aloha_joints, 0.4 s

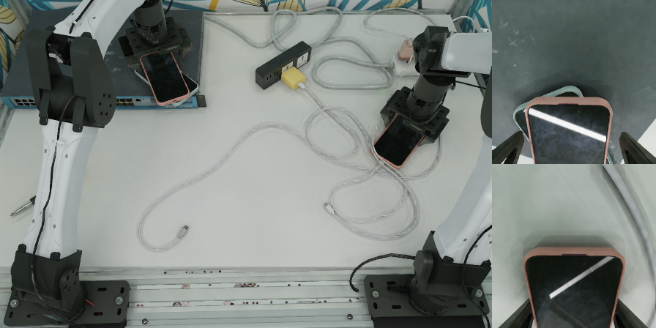R joints -7 110 68 -44 3 33, 348 -356 14, 5 -5 -100, -65 -76 0, 74. L joints -15 146 143 -78 -6 -37, 511 187 79, 16 7 -98, 38 -93 0, 93. Camera -141 2 714, 51 -1 -86, -2 -100 -1
[-0.268, 2.546, 2.489, -1.357, -0.111, -0.641, 1.00, -0.117, 1.916, 1.193, -0.765, 0.048, 0.584, 0.80]

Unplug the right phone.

[-0.332, 2.273, 2.157, -1.148, -0.111, -0.639, 1.00, -0.117, 1.921, 1.202, -0.773, 0.047, 0.592, 0.67]
